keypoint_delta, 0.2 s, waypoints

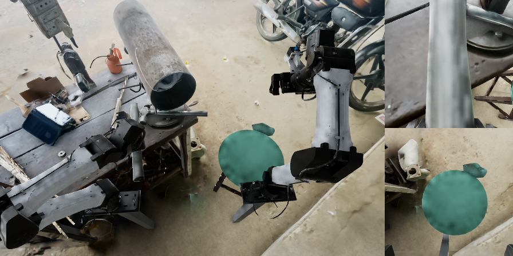R 314 547 490, -5 89 44, 100 3 6, 95. L -235 710 387, 0 77 64, 97 -15 17, 37. Camera 848, -2 85 52, 100 2 0

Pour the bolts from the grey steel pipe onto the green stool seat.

L527507477447510490520497501
